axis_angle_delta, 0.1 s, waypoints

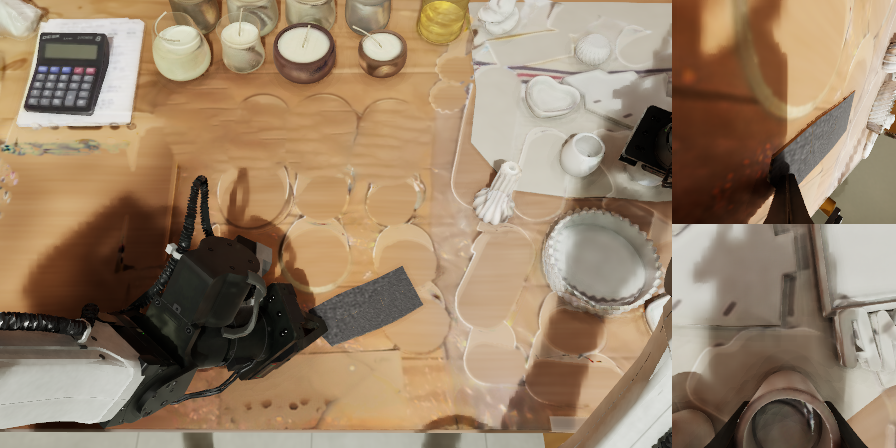R 441 -479 36, 41 -24 -88, -51 -86 0, 50. L 222 -40 12, 27 -68 -68, 26 -63 73, 0. Camera 34 -65 626, 47 0 -88, 0 -100 0

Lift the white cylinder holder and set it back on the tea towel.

right position: 0.1 0.0 -0.2; rotation: 0.14 -0.81 0.57 0.6; gripper: 4.4
left position: -0.6 0.7 -1.1; rotation: 0.71 0.69 0.14 3.6; gripper: 0.0
